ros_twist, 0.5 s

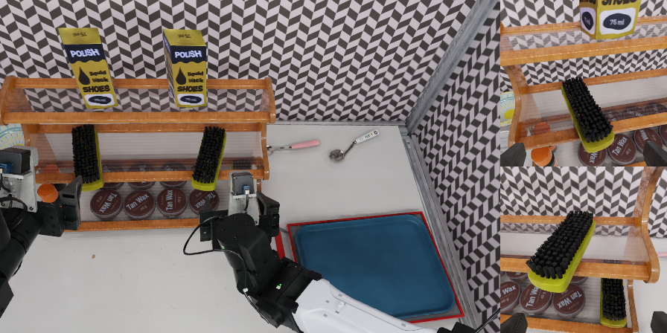R 388 -56 210, 93 11 -36, 11 -99 -2, 91. L 395 248 278, 94 -15 -30, -17 -99 -1, 88. Camera 9 -3 895, 55 -11 -83, -6 -99 9

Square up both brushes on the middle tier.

right_twist: {linear: {x: 0.041, y: 0.111, z: 0.009}, angular: {x: 0.00, y: 0.12, z: -0.23}}
right_gripper: {position: 0.085}
left_twist: {linear: {x: 0.020, y: -0.071, z: -0.096}, angular: {x: 0.00, y: 0.24, z: 0.32}}
left_gripper: {position: 0.087}
